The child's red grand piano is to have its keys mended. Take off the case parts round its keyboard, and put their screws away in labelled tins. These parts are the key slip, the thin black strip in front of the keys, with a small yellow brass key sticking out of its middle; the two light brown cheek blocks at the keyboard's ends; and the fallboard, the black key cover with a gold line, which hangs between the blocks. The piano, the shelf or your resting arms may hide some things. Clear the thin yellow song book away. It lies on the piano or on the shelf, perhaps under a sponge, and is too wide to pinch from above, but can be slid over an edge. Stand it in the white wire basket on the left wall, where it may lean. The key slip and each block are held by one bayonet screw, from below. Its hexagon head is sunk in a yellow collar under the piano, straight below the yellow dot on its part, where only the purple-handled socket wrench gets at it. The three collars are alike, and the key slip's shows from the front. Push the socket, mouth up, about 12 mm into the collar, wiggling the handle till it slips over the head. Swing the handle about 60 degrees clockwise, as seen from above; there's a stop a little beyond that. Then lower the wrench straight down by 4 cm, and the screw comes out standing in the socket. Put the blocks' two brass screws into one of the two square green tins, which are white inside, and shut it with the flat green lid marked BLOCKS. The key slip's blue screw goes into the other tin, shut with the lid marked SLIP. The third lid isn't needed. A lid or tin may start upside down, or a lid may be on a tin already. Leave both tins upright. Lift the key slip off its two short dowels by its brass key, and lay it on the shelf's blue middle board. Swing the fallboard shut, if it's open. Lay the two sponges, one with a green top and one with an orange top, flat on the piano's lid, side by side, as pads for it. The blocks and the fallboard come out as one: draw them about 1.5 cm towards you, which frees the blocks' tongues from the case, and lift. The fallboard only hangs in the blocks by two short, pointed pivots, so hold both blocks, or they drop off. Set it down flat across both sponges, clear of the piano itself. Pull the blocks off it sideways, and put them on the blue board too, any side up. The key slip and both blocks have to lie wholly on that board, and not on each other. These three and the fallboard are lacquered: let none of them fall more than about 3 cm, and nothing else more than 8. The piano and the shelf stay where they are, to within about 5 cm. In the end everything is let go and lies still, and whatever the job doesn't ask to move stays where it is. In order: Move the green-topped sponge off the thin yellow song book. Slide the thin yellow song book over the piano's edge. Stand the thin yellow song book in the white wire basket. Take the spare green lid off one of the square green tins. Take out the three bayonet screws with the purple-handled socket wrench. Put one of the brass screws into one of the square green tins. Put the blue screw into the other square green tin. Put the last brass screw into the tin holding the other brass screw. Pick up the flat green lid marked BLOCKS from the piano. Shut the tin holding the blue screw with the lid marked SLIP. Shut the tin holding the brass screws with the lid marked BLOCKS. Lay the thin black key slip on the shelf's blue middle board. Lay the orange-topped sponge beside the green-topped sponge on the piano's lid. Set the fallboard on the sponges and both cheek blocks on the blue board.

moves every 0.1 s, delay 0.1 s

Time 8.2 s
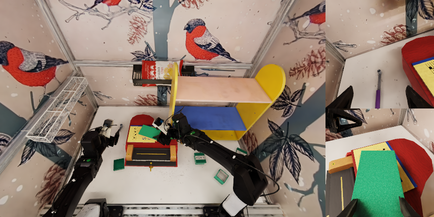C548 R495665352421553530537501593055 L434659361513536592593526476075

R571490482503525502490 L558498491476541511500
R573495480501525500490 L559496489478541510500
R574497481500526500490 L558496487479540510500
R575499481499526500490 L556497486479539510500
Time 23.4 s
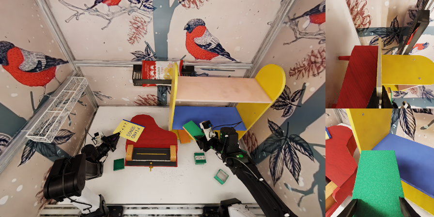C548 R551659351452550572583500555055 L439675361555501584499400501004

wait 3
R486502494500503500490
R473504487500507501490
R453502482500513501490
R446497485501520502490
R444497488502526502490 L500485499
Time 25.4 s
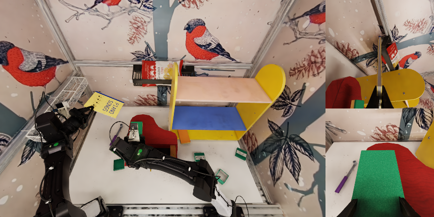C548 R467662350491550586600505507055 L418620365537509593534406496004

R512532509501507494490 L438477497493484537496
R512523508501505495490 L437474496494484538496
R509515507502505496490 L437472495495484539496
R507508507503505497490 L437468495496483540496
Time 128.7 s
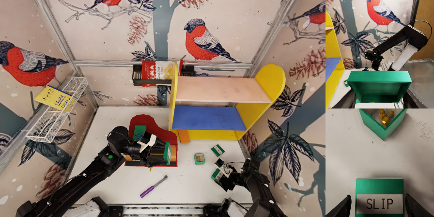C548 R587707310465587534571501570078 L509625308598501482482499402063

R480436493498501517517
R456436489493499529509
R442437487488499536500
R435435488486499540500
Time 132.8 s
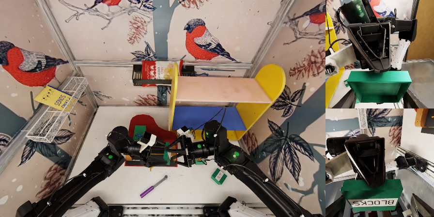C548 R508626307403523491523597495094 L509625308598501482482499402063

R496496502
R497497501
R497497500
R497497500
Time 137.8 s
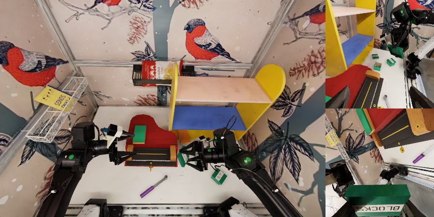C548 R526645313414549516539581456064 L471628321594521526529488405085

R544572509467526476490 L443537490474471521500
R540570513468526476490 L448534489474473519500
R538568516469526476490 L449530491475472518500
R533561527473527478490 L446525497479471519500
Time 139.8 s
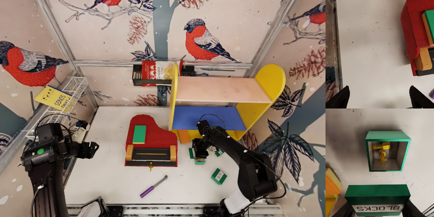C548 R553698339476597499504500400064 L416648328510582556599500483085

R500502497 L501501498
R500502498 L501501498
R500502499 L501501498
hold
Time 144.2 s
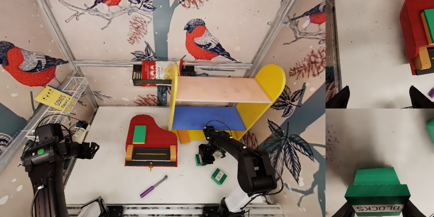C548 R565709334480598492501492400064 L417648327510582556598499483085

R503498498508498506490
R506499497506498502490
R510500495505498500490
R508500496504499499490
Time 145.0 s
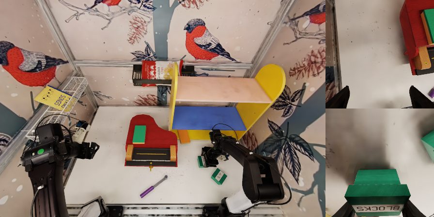C548 R568709332476597497503498400064 L417648327510582556598499483085

hold
hold
hold
hold
hold
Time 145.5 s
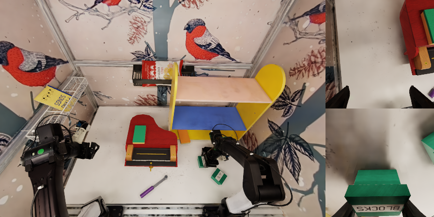C548 R569709331476597498503499400064 L417648327510582556598499483085

hold
R500499500500500500515
R500499500500500500515
R500499500500500500514
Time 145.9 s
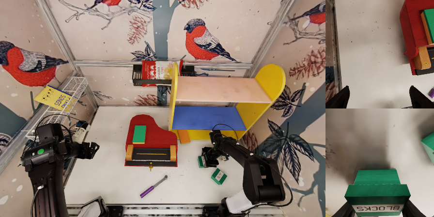C548 R569710331477597498503499400070 L417648327510582556598499483085

R499498501
R498498501
R498498501
R499482500
R501467499499500501500
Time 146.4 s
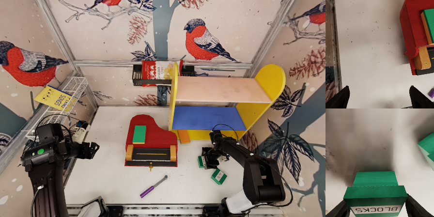C548 R570710331478597498503498400077 L417648327510582556598499483085

R495458489502494496481
R487458479505489490481
R475466466510482484489
R468473462514478481500
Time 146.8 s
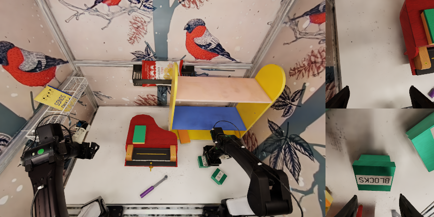C548 R568699329480598501507503400060 L417648327510582556598499483085

R468480462517478479500
R471481467519479477500
R468478475522481477500
R466476481524483477500
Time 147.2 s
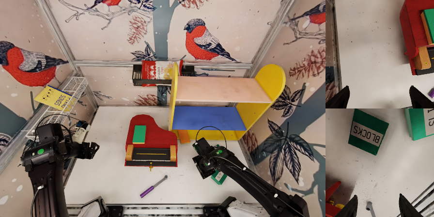C548 R552689314497599517545516412059 L417648327510582556598499483085

R462475486526483478500
R457473490529484480500
R452478492529483480500
R448480494530482481500
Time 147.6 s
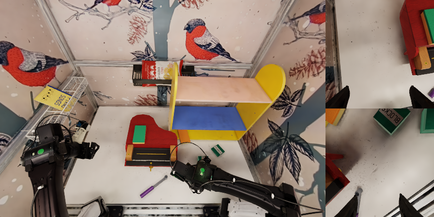C548 R539683305508593535570520432059 L417648327510582556598499483085

R442482497530480481500
R437483498530478482500
R434484498530477482500
R432485497530475481500
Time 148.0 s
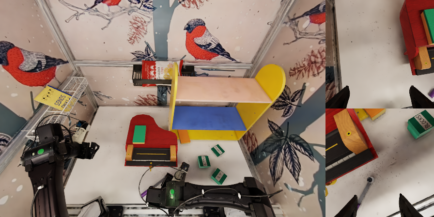C548 R517680300512578561590517460059 L417648327510582556598499483085

R431485496530474480500
R431485496530473479500
R448498513523479485500
R464510530517485490500
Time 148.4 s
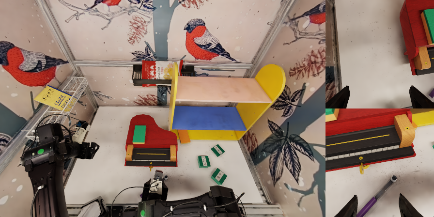C548 R495679297506560580599506488059 L417648327510582556598499483085

R480509529512492495500
R486505521509496498500
R487498507507496500500
R490499501506497500500
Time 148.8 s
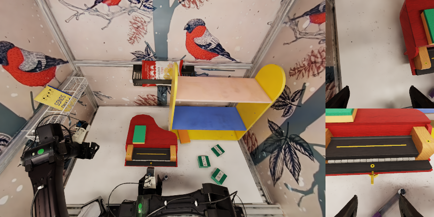C548 R490682304504554584600499496059 L417648327510582556598499483085

R493500501506498500500
R494500501506498500500
R495501500505499500500
R497502500503499499500
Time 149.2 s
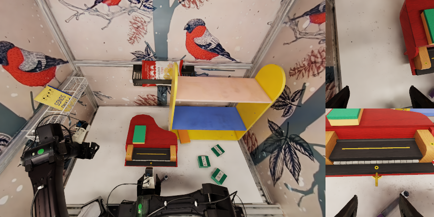C548 R489681305502552585600500498059 L417648327510582556598499483085

R499502500
hold
hold
hold
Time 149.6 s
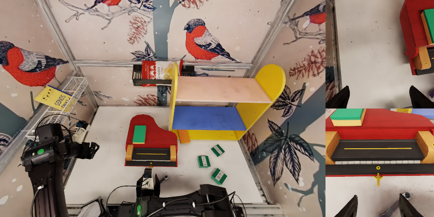C548 R488682305502550587600499499059 L417648327510582556598499483085

hold
R500509508
R498518517
R498523525
R496523530
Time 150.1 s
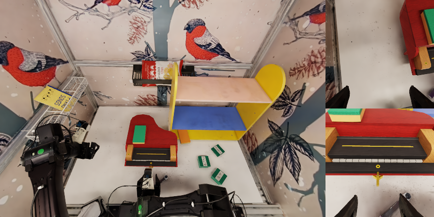C548 R488685306502550587600498500059 L417648327510582556598499483085

R494518527
R492513521500499503500
R491507512500499503500
R492504507499499503500
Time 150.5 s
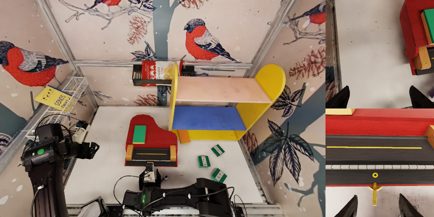C548 R489691314503549587600497499059 L417648327510582556598499483085

R494501504
R497501503
R498501503
R499501503
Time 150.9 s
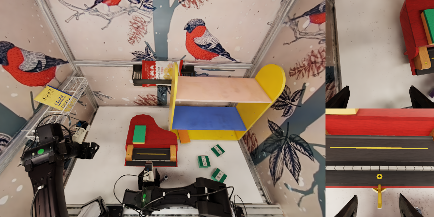C548 R488691314501549587600498500059 L417648327510582556598499483085

R499501503
R499502501
hold
R499502499
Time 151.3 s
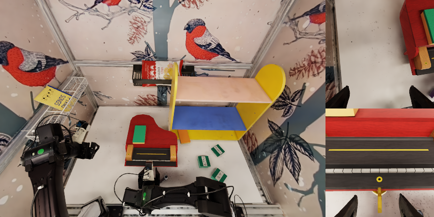C548 R488691316501549587600499499059 L417648327510582556598499483085

R499501499
hold
hold
hold
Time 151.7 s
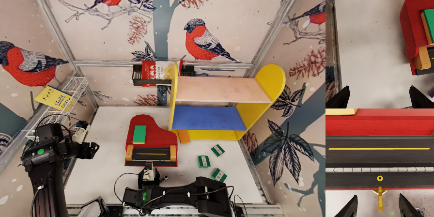C548 R487692315501550587600499499059 L417648327510582556598499483085

hold
hold
R500500500501500500460
R500499500501500500460
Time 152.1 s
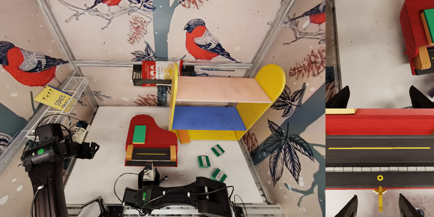C548 R487692315501550586600499499050 L417648327510582556598499483085

R500499500501500500460
R500500500501500500480
R500500500501500500494
hold
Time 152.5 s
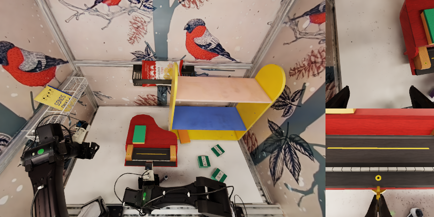C548 R488692315501550586600499499005 L417648327510582556598499483085

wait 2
R500485500
R500471500
R501462501
R502456501
R512458503500500501496
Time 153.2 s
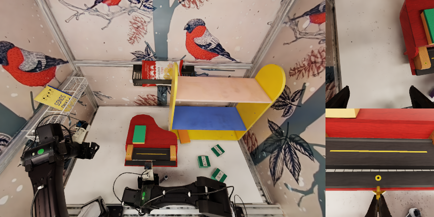C548 R487690315502550586600497499005 L417648327510582556598499483085

R522461504500500499496
R537462511500500502496
R549465517500500503496
R563464525
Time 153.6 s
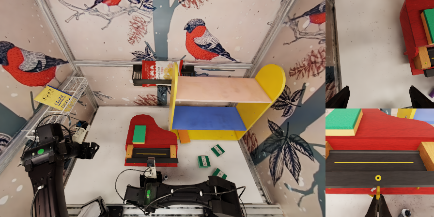C548 R490682315500551586600499500005 L417648327510582556598499483085

R565461528501501504496
R565462527501500503496
R563463524501498503496
R562466525500496502496
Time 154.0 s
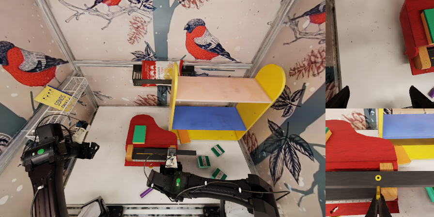C548 R514672324503550586600500496005 L417648327510582556598499483085

R562468527500496501496
R558474531501495500496
R554480535501493500496
R548489541501491500496
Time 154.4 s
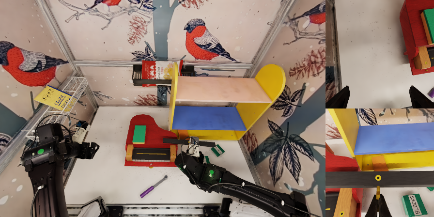C548 R542663334507550586600500492005 L417648327510582556598499483085

R542492546502490501496
R534497551503488501496
R530499555504486502496
R528491560507485503496
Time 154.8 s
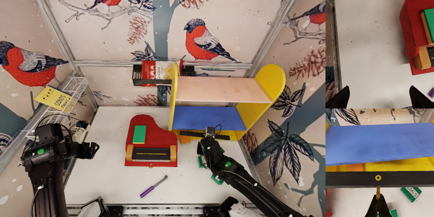C548 R565666348513555583599496487005 L417648327510582556598499483085

R528482564510485504496
R528476565513485505496
R529469568515486505496
R529464571517487504496
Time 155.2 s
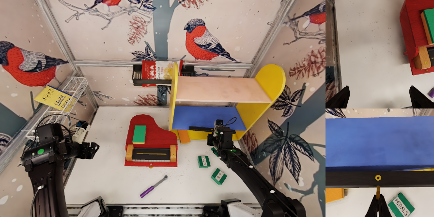C548 R580675361511561579599496489005 L417648327510582556598499483085

R528464573517488502496
R516464575517489502496
R505463576516490501496
R493465574514491501496
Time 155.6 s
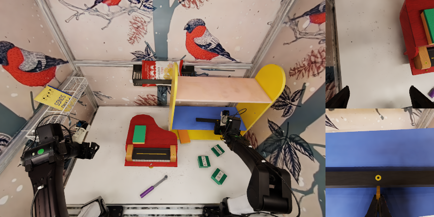C548 R595677383507559580600499492005 L417648327510582556598499483085

R488468572511493501496
R488472563512495501496
R487478553512495501496
R493493530509496501496
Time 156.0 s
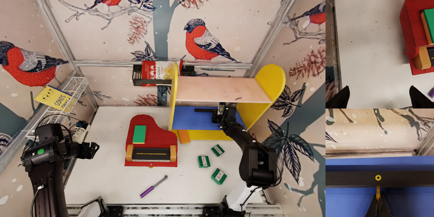C548 R596676402505556582600498495005 L417648327510582556598499483085

R498501517508497502496
R498496510508497501496
R496496507506497502496
R496496505504497502496
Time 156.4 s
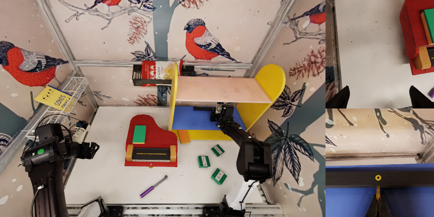C548 R595678408504553585600498496005 L417648327510582556598499483085

R496496504503497502496
R495496504503497502496
R495496504503497502496
R496496503503497502496
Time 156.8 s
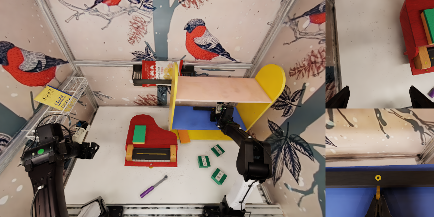C548 R595678408504552585600499496005 L417648327510582556598499483085

R497497502502497501496
R498497502
R498497501
R498497501
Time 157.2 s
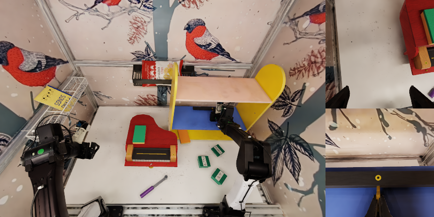C548 R594678409501551586600500499005 L417648327510582556598499483085

R499497501
R500497501
R500497501
R500497501
R500497501
R500497501
R500497501
R500497501
R500497501
R501497501
R501497501
R501497501
R500497501
R501497501
R501497501501501500533
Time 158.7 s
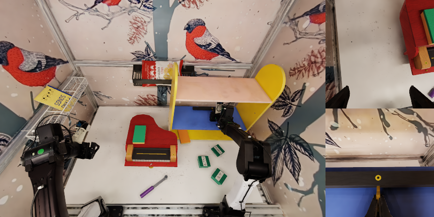C548 R594678409501551586600500499005 L417648327510582556598499483085

R501497501501501500533
R500498500501501500523
R501498500
hold
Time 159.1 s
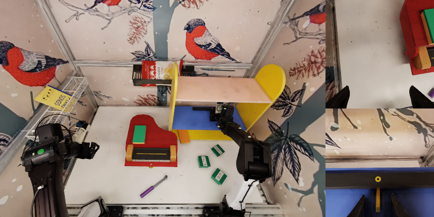C548 R594678409501551586600500499037 L417648327510582556598499483085

hold
R501490485
R503481471
R495477451502499500540
R488475438503499499540
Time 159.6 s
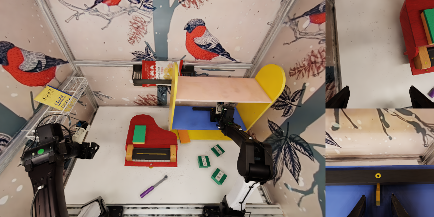C548 R594676405501550586600500499046 L417648327510582556598499483085

R476482430503498500535
R467488431503497500515
R457497431501495501508
R455501431501495501500
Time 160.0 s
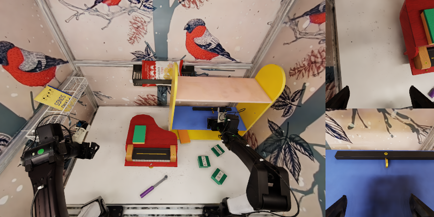C548 R586669383499547588600498502090 L417648327510582556598499483085

R454512436501496501500
R453523441502497502500
R452544454500498502500
R453557464500499502500
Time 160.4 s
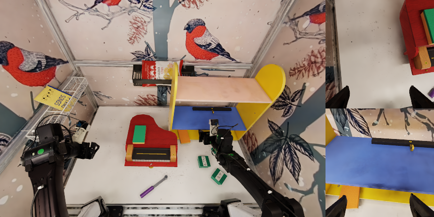C548 R568671363490544589599498512090 L417648327510582556598499483085

R456560475502500502500
R457557481505501503500
R469547501507503504500
R480535520509504505500
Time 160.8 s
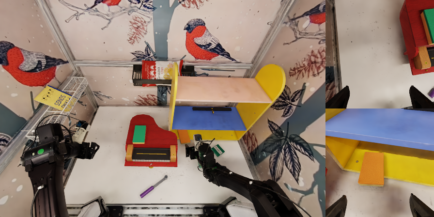C548 R552691354485548586598497519090 L417648327510582556598499483085

R493511524510505506500
R498493517510504506500
R499478512510503507500
R501483508507503505500
